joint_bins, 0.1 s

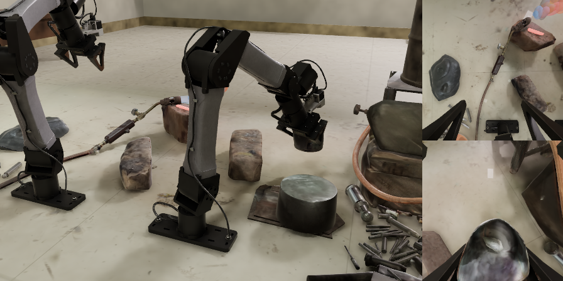R joints -24 96 67 -22 1 -1, 402 -392 117, 56 -26 -79, -41 -91 1, 82. L joints 12 76 97 -83 6 12, 276 258 298, 47 0 -88, -1 -100 -1, 92. Camera -675 -532 549, 85 35 -39, 38 -93 0

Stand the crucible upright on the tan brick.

138 123 125 125 129 127 214 128 128 128 128 128 128 255
